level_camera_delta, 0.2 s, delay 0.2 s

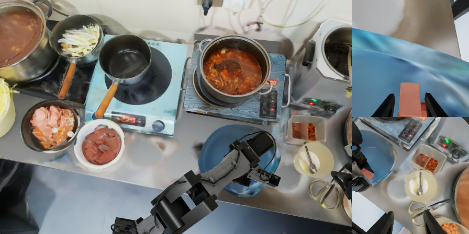R 449 765 105, -23 83 51, 91 0 41, 44. L 238 981 121, 28 95 -16, -44 -2 -90, 43. Camera 1018, 0 95 32, 100 0 0

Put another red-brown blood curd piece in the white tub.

R500500500500500500499 L499511499501502499490
